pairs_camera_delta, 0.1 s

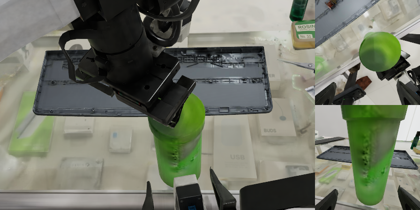R 36 120 681, -15 -78 61, 99 -17 2, 91. L -20 -2 574, 16 50 85, 82 42 -40, 91. Camera 694, -7 -56 -82

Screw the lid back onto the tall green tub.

R: position x=+9 y=+11 z=-8 rotation rx=-0.1 ry=+0.5 rz=+0.6 grip=+1 | L: position x=-16 y=-3 z=-7 rotation rx=+1.5 ry=+0.5 rz=-1.1 grip=+1
